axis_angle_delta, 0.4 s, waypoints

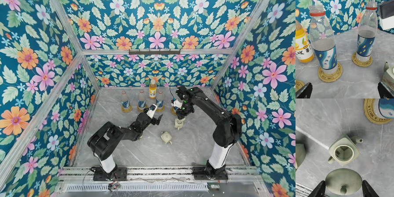R 323 -167 152, -1 1 -100, 61 -79 -1, 52. L 365 11 148, 76 -60 -23, -62 -79 1, 92. Camera -107 71 888, 63 0 -78, -1 -100 -1

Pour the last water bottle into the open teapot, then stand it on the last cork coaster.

right position: 0.3 0.4 -0.1; rotation: -0.19 -0.43 0.88 1.3; gripper: 4.1
left position: -0.1 -0.2 1.5; rotation: -0.45 -0.86 -0.24 2.4; gripper: 9.3
